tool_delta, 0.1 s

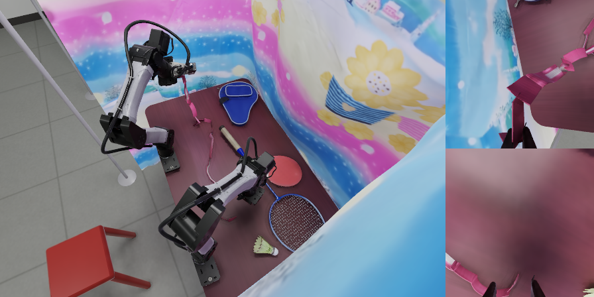R 89 874 329, 1 100 4, 80 1 -60, 26. L -199 672 764, 16 82 55, 12 54 -83, 6. Camera 956, 0 85 53, 100 0 0

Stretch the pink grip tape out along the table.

R469496499505504436501 L500500500500500500498
